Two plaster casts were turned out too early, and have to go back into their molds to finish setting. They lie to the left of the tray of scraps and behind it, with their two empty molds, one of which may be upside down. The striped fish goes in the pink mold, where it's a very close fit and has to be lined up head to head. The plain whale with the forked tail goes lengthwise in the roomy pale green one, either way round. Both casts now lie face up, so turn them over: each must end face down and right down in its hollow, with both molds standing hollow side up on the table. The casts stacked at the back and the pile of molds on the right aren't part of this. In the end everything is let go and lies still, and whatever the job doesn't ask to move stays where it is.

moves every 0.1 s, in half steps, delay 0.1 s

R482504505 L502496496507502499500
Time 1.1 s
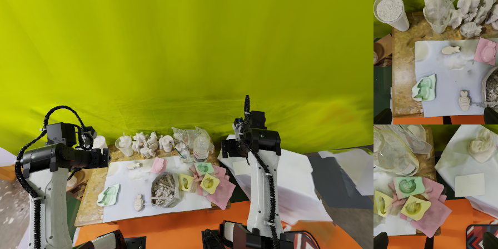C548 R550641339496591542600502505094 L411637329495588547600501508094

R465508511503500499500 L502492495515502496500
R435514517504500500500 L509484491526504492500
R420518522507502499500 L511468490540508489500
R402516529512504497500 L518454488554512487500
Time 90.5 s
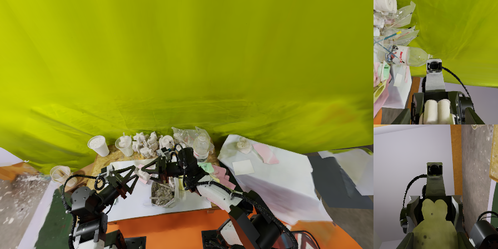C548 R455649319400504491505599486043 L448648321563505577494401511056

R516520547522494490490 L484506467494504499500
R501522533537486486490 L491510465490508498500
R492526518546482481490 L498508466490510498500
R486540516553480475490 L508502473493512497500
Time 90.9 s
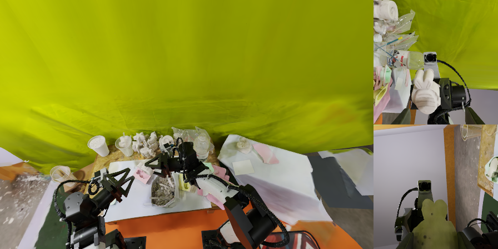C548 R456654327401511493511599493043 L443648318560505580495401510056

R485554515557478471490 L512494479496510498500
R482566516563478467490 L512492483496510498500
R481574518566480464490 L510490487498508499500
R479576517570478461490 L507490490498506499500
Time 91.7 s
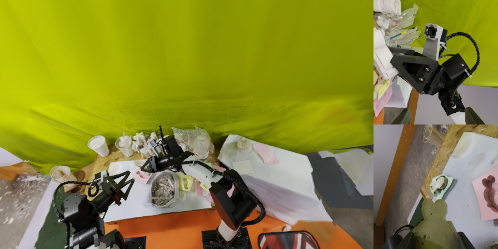C548 R449673334413548494539577551043 L444649316563506578495401511056

R478562534572480462490 L505490494
R480554535568482465490 L503490493
R482550536563484467490 L505490494
R485544535559484471490 L506490492
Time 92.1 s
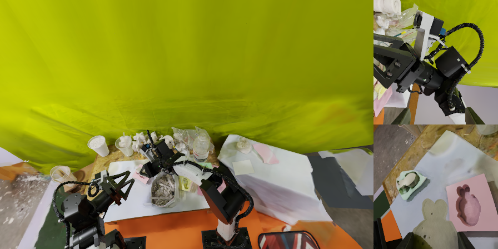C548 R445684336424564504545548575043 L444649316563506578495401511056

R484538537553486473490 L503490493
R482528536549486478490 L503490493
R479518537548488482490 L505490494
R477508536543488486490 L505490494
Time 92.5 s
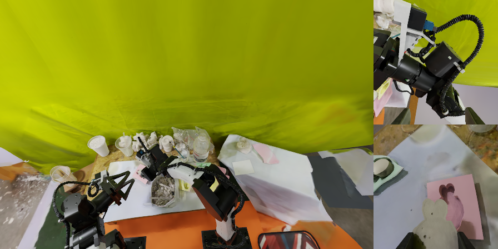C548 R444693338434574514545524586043 L444649316563505578495401511056

R476502535540490489490 L505490494
R476498533534492493490 L505490494
R477494531530492496490 L505490494
R480488526522494501490 L505492494
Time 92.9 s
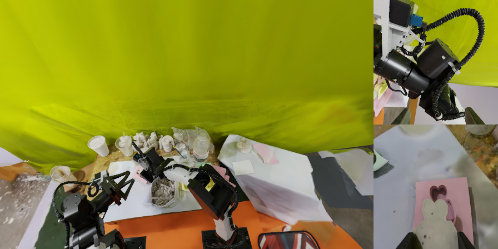C548 R443697340440577522543507590043 L444648316563506578495401511056

R481484524516494503490 L502498495
R482482521513496506490
R481482518511496505490
R482482516508496506490
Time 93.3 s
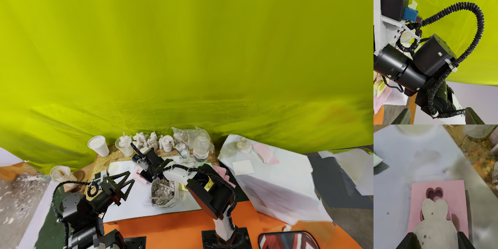C548 R443697341441577525542503591043 L444648315564506577495401512056

R483484514508496506490
R483482514506496505490
R483484514506496505490
R484484512506496505490
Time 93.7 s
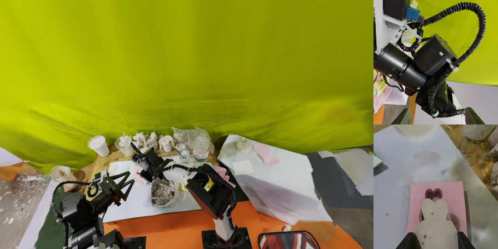C548 R443697342441576525542502591043 L444648315564506577495401512056

R484484512506496505490
R484484512506496505490
R484484512506496505490
R484484512506496505490
R486486511506496505490
R490488509505498502490
R496494505
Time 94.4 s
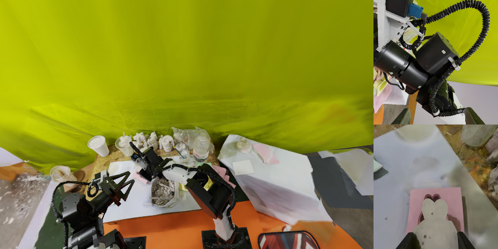C548 R441696343439575527541501591043 L444648315564506577495401512056

R497496503
hold
hold
R496514498499502502490
R495526496
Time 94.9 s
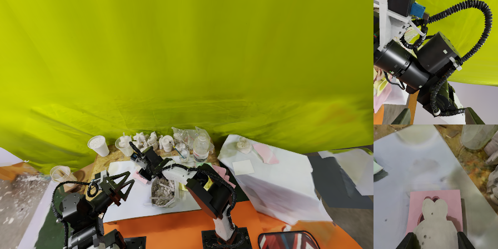C548 R441695343439574527540500592043 L444648315564506577495401512056

R496528494
R499532493496504500490
R501536492495504502490
R504540491493504501490
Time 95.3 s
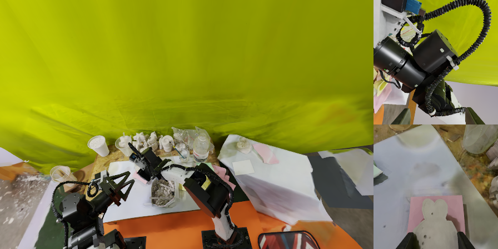C548 R439696344437573528540499592043 L444648315564506577495401512056

R508536488492504499490
R509534489492504499490
R509534491494504499490
R509532491494506499490
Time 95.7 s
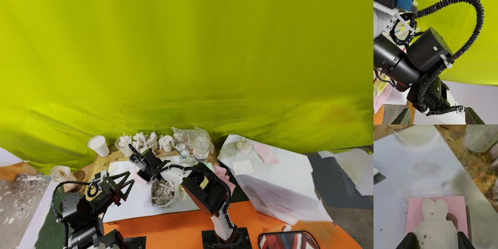C548 R438699344437572528540499592043 L444648315564506577495401512056

R509528491495504498490
R509518491
R509514491
R510514491
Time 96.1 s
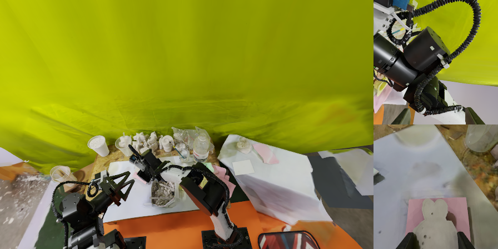C548 R437700344437572528540499592043 L444648315564506577495401512056

R510514491
R510514491
R510514491
R510514491
R510514491
R508512492
R505508494
R502502496
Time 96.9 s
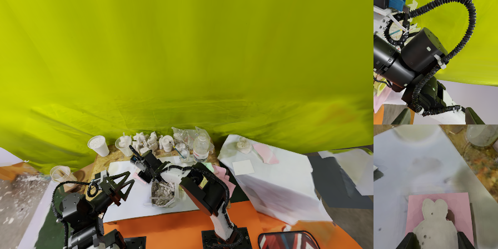C548 R438701343437573527541501591043 L444648315564506577495401512056

hold
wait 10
R503504499
R503508499
R503512499
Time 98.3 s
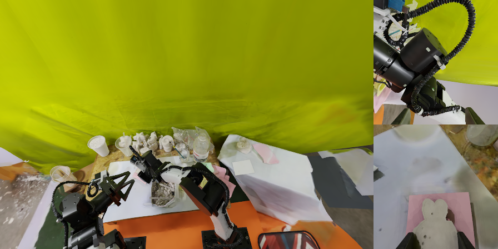C548 R438701343437573527541501591043 L444648315564506577495401512056

R503516497499498497490
R503518497
R505522498496498494490
R505522502498500495490
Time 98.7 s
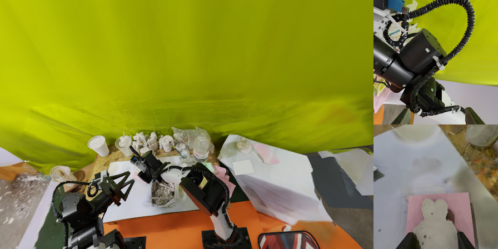C548 R438702343437572528541501591043 L444648315564506577495401512056

R506524507499502493490
R505524509501502494490
R505526513501502494490
R506526516501504494490
R504528519502504495490
R504522519502504496490
R503514517
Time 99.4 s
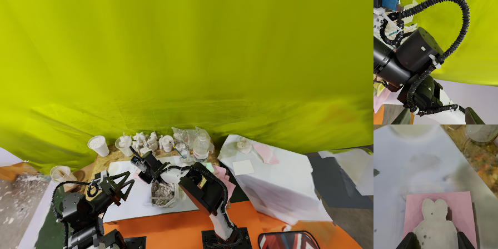C548 R439703343438573528542500591043 L444648315564506577495401512056

R503514517
R503514517
R503514517
R503514517
R502514516
R502514516
R501514513
R501514513
R501514513
R503508519505504498490
R506504527507506499490
R507500534510510498490
R508494541512512499490
R511490544512512499490
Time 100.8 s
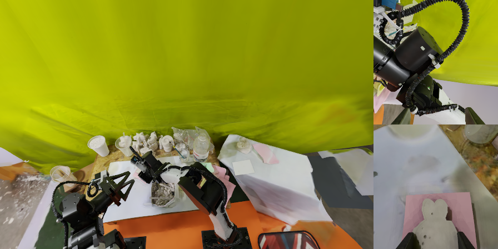C548 R438704344438573530543499590043 L444648315564506577495401512056

R510480546513512501490
R505482533508508501490
R498484519505502504490
R489482504501496507490
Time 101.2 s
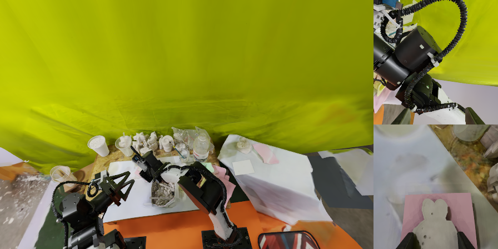C548 R440704347441573534546496589043 L444648315564506577495401512056

R485484495499492506490
R481484489497490507490
R478484481494488508490
R476486476494486508490
R474486471491484509490
R472488465491482509490
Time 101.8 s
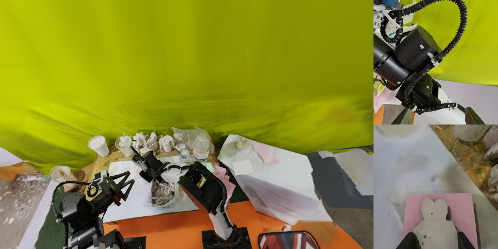C548 R440704346440573533545497589043 L444648315564506577495401512056

R469488458489480510490
R468490455489478510490
R468492453487478510490
R476490470492484508490
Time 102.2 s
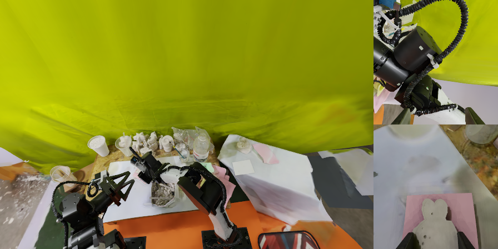C548 R437704343437572529541500591043 L444648315564506577495401512056

R483488484495490506490
R487484494499494506490
R488482501499496506490
R488482501502496505490
R490480509504498506490
R492478514504500506490
R491478516504500506490
R492478514504500506490
R488478512506498507490
R489478510506498507490
R489478510504498506490
R489478510504498506490
R489478510504498506490
R489478510504498506490
R489478510504498506490
R489478510504498506490
R489478510504498506490
R489478510504498506490
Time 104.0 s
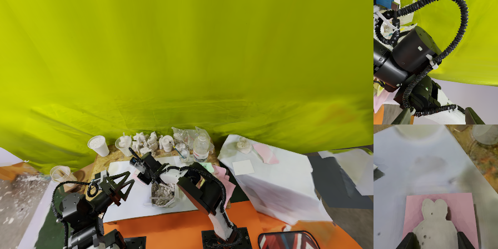C548 R437704342436572527540501592043 L444648315564506577495401512056

R491482509505498504490
R495486506
R495488506
R495488506
R495488506
R495486506
R495488506
R495488506
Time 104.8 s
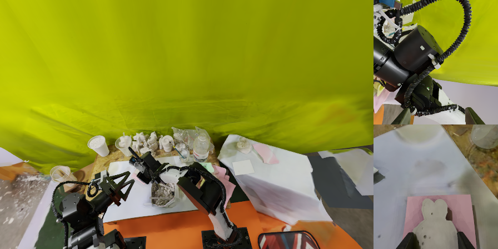C548 R436703343436572527540501592043 L444648315564506577495401512056

R495488506
R495488506
R495488506
R495488506
R496490505
R497494501
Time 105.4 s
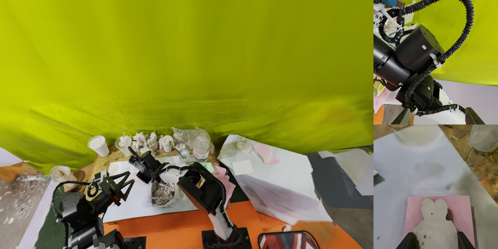C548 R436702344435571528540500592043 L444648315564506577495401512056

R498496499
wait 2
R500504491496498500490
R499510482494496499490
R501514474490494498490
R499520467488492497490
R501526459485490495490
R501532452484488493490
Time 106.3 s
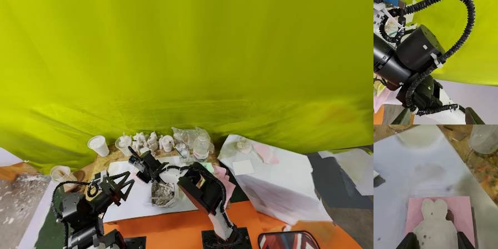C548 R435702343435570527539500592043 L444648315564506577495401512056

R503538449482488492490
R507544444481488489490
R511544455483492488490
R516544468486496487490
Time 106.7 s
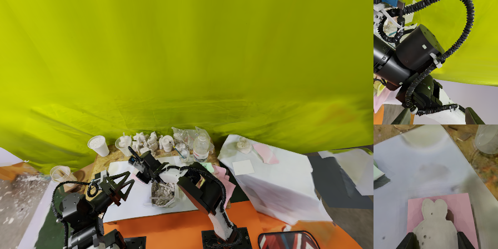C548 R435702342434570525537502593043 L444648315564506577495401512056

R522542479489500486490
R526542485491504485490
R529542493494506484490
R533542499495508482490
R536542507497512483490
R540542513499514482490
R543542521500516480490
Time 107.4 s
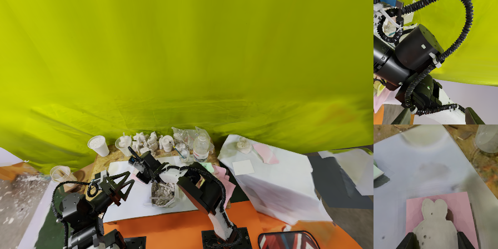C548 R435703343434571526538502592043 L444648315564506577495401512056

R542540523500516480490
R532538508498510486490
R524536495495506487490
R520534489494504489490
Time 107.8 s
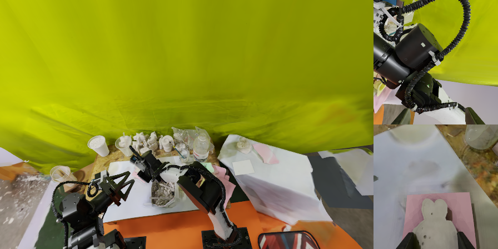C548 R437703345436571529541500591043 L444648315564506577495401512056

R515534485492502488490
R514534482491500490490
R511534476491498490490
R508534473491496491490
R507534470489496491490
R508534473491496491490
R510534474491496491490
R510534474491496491490
R510534474491496491490
R510534474491496491490
R510534474491496491490
R509534475491496491490
R509532475491496491490
R509532475491498491490
R509532475491498491490
R509532475491498491490
R509532475491498491490
R509532475491498491490
R511530476491498491490
R510530478491498491490
R511526485492500492490
R512522492496502494490
R515518500499504493490
R516514507501506494490
R517510516502508495490
R518506523504510495490
R519502530506514496490
R521498538511516496490
R522494545512516497490
R523490552514518498490
R524486559516522498490
R523482563518522499490
R518484554515520500490
R513484545515516500490
R510484537513512501490
R505486528510510502490
R502488521507508503490
R498488514507504503490
R496488509505502504490
R491490500502500505490
R487490494502496505490
R482490486499494506490
R479492478497490507490
R475494472494488508490
R481492483497492507490
R489490495499496506490
R492488503502500505490
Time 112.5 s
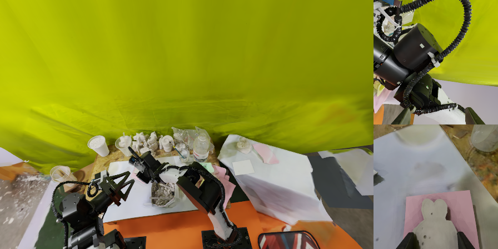C548 R435703344435571527539500592042 L444648315564506577495401512056

R493486510504502506490
R493486510504502506490
R495484515506504507490
R497482521506506505490
R498482523508506506490
R500480529508508506490
R500478535511510505490
R502478536511510505490
R502478536511510505490
R502478536511510505490
R502478536511510505490
R502478536511510505490
R502478534511510505490
R502478536510510507490
R501478531510508507490
R499474528510508507490
R497468527510506507490
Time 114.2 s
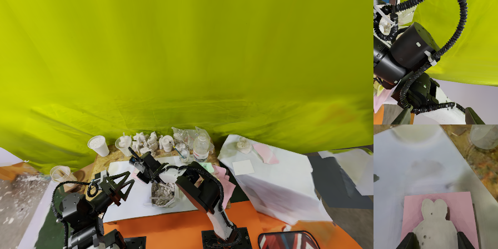C548 R435705344436571528540500592042 L444648315564506577495401512056

R497468527510506507490
R499468528509506509490
R497468527509506509490
R497468527509506509490
R497468527510508507490
R497468527510508507490
R497468527510506507490
R499468528509506509490
R499466528509506509490
R497466527509506509490
R497466527510506507490
R497466527510506507490
R497466527509506509490
R497466527509506509490
R497466527509506509490
R497466527510508507490
R498476519508506506490
R498482514505504504490
R501486512503502503490
R502490510
R504496506502502501490
R505498504500502500490
R505498504503502503490
R505500504503500508490
R505500504504500511490
R505500504505500513490
R505500502504500515490
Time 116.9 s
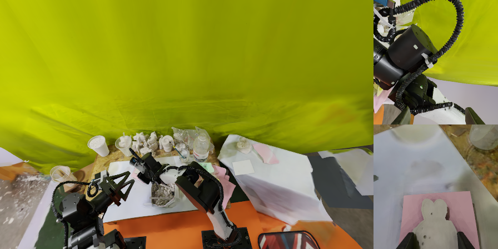C548 R435705344434569530540499592042 L444648315564506577495401512056

R505498502504500515490
R503496503504500515490
R505498502502500514490
R505498504501500512490
